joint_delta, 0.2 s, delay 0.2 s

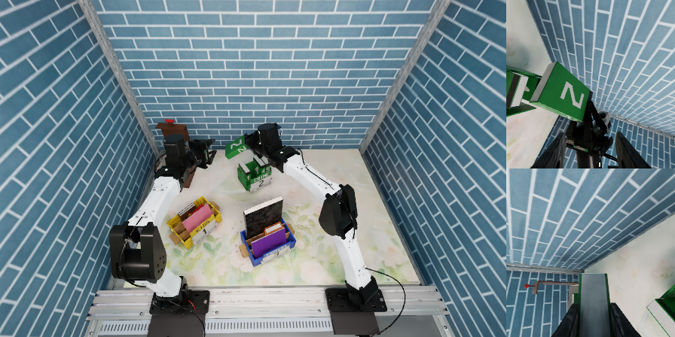R joints 35 132 126 -17 3 66, 556 67 272, 79 48 -38, -7 -55 -83, 26. L joints -2 91 74 -2 30 -94, 478 205 310, 80 -53 -27, 34 4 94, 46. Camera -130 60 895, 65 -1 -76, -1 -100 1

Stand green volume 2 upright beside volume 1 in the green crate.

R502477494423515001474 L500500500500500500501
